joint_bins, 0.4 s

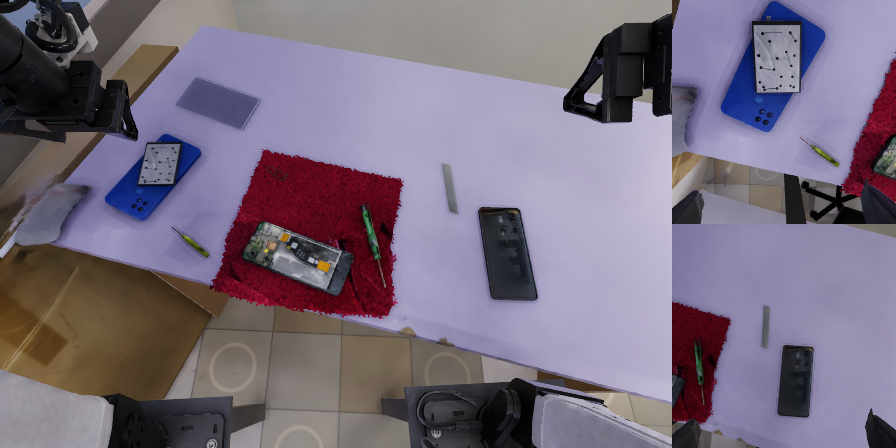R joints -14 77 100 -85 -6 -12, 273 -277 317, 49 1 -87, 1 -100 0, 92. L joints 8 101 97 -77 3 9, 355 270 189, 18 -2 -98, -2 -100 2, 83. Camera 50 -3 556, 42 -4 -91, -5 -100 2

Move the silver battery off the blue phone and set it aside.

128 128 128 128 128 128 255 123 204 177 123 124 125 220
